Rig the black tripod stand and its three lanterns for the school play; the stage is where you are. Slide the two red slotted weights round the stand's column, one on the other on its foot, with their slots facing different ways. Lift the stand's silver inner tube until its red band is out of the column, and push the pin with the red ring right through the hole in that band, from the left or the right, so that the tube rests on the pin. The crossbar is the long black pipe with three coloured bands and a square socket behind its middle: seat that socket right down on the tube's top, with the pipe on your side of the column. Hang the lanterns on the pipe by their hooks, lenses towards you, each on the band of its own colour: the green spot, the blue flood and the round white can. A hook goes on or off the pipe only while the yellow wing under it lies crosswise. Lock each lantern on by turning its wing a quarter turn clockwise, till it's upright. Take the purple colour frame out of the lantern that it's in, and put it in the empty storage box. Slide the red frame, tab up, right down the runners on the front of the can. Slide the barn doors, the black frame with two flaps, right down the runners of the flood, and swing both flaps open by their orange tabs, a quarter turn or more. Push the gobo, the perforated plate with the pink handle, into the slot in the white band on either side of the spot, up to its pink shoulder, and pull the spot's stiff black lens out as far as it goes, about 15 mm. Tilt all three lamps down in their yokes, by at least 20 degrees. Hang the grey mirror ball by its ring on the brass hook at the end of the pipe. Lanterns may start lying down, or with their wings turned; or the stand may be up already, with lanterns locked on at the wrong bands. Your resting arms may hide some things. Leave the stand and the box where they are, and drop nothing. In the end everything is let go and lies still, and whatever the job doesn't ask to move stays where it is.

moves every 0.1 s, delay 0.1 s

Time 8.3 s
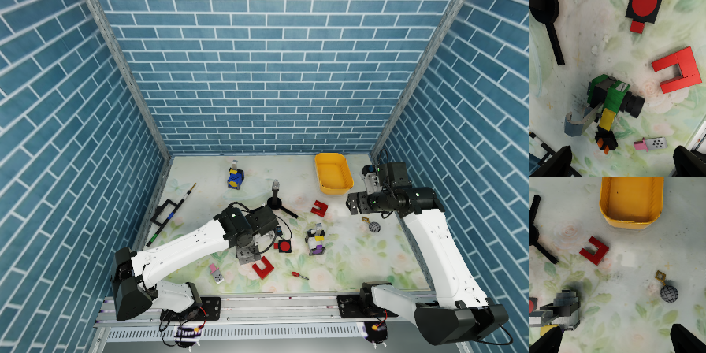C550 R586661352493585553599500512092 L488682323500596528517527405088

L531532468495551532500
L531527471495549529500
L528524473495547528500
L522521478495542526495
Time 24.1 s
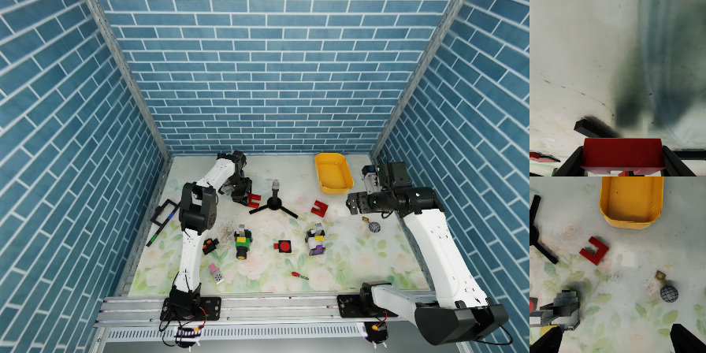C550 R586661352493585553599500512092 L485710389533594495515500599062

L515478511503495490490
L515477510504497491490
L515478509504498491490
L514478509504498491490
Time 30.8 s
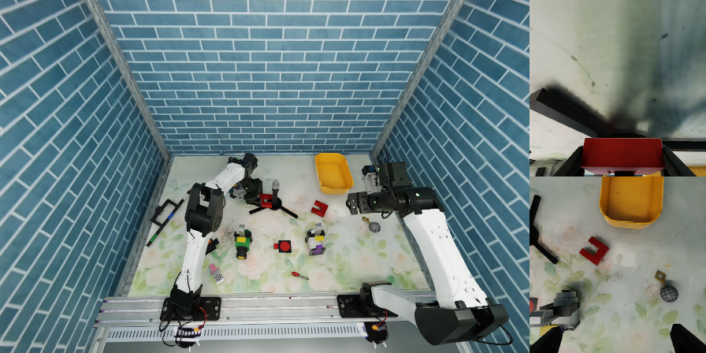C550 R586661352493585553599500512092 L499712390540592500506498600062

hold
hold
hold
hold
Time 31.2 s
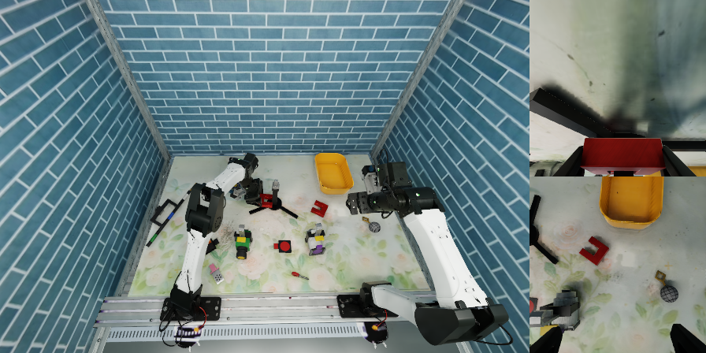C550 R586661352493585553599500512092 L500712390540592500507497600062

L500500501
L500499502500501501490
L500499502
L499499502499502501490
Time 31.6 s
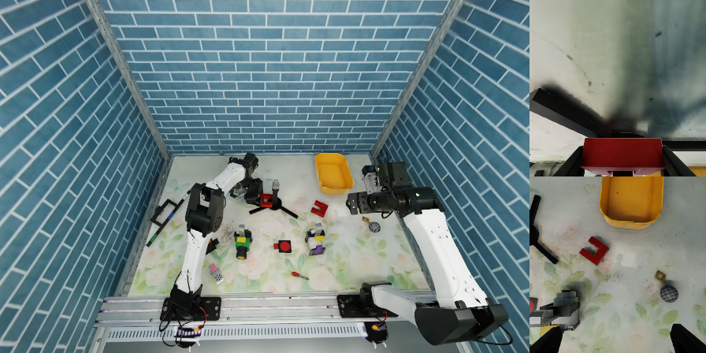C550 R586661352493585553599500512092 L500712391539592501507496600062

L499503500498502502490
L498505500498502502490
L498509499497501502490
L498512499497501502490
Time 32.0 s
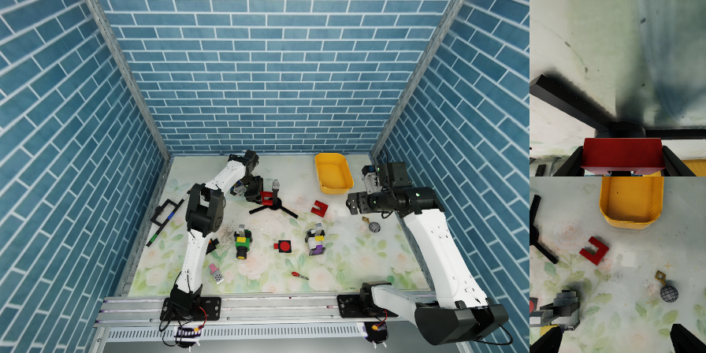C550 R586661352493585553599500512092 L500709391539592501508495600062

L498512499497501502490
L498512499
L498512499
L498512499
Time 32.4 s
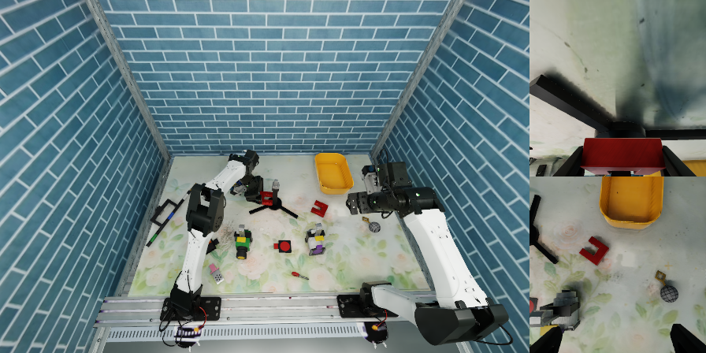C550 R586661352493585553599500512092 L500709391539592501508496600062

L498512499
L498511499
L498508499
L499506499
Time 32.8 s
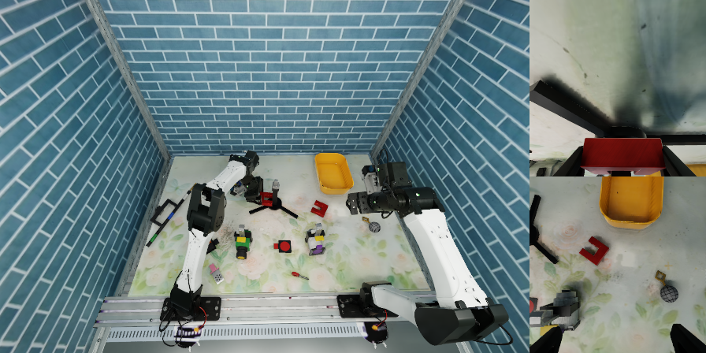C550 R586661352493585553599500512092 L500710391538593500509496600062

L499506499
L499506499
L499506499
L499507499
L499507499
L499507499
L499507499
L499507499
L499506499
L499504499
hold
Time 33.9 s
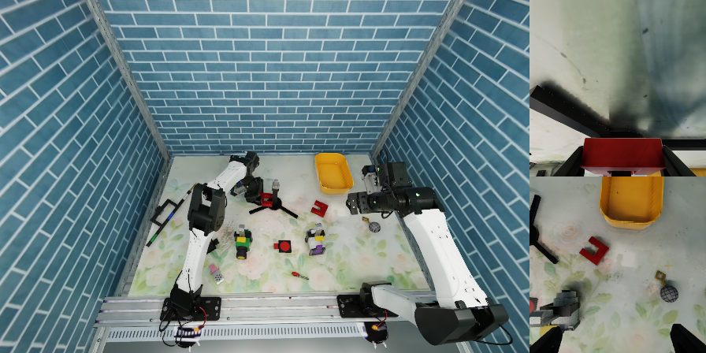C550 R586661352493585553599500512092 L500712391538593499509497600062

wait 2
L502499499
L505499499
L507499498
L509501497
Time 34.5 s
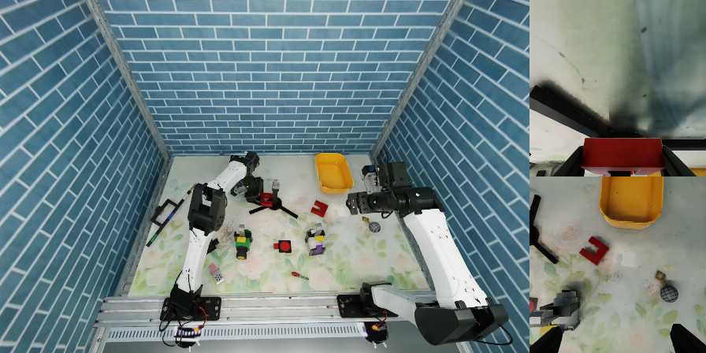C550 R586661352493585553599500512092 L500712391538593499509497600062

L507501498
L504502499
L501501500
L500501499
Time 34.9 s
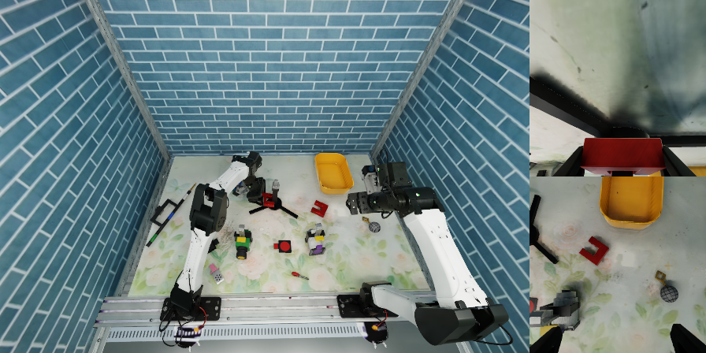C550 R586661352493585553599500512092 L502712391538593499511497599062

hold
L506502498
L513502498
L513502498
L514502497
L512501497
